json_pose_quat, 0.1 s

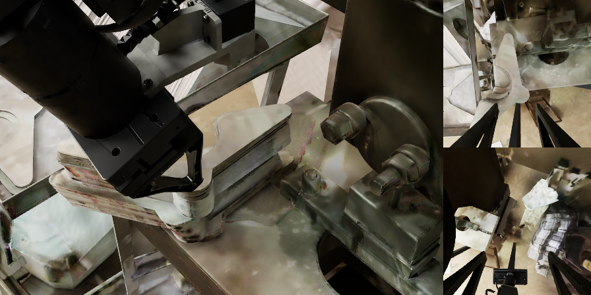R 279 -352 303, 47 1 -88, 1 -100 -1, 93. L 253 154 115, 45 -19 -87, -45 -89 -4, 57. Camera -26 -47 460, 62 34 -70, 49 -87 0
{"right": {"position": [0.279, -0.352, 0.303], "rotation": [0.005, -0.970, -0.004, -0.245], "gripper": 0.093}, "left": {"position": [0.253, 0.154, 0.115], "rotation": [0.039, 0.940, -0.232, 0.249], "gripper": 0.057}}

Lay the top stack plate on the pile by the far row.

{"right": {"position": [0.279, -0.351, 0.303]}, "left": {"position": [0.250, 0.143, 0.112], "rotation": [0.064, 0.937, -0.238, 0.246]}}
